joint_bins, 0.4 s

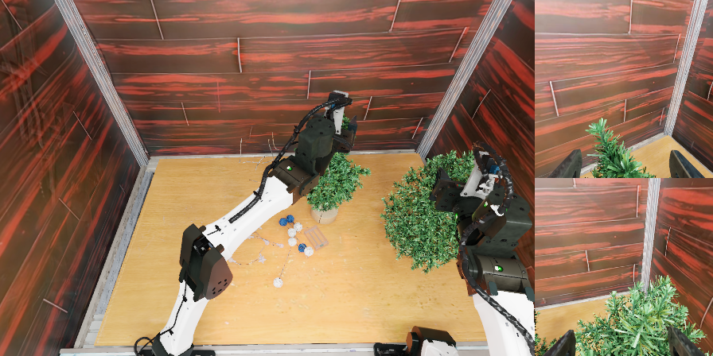R joints -6 45 54 -13 3 0, 303 -370 379, 97 -24 -8, -24 -97 0, 71. L joints -46 123 128 -2 -19 -2, 471 -133 419, 88 -48 3, -48 -87 4, 61. Camera -122 47 879, 65 1 -76, -1 -100 -3

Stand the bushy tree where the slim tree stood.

128 128 129 128 128 128 90 128 126 119 135 128 128 60
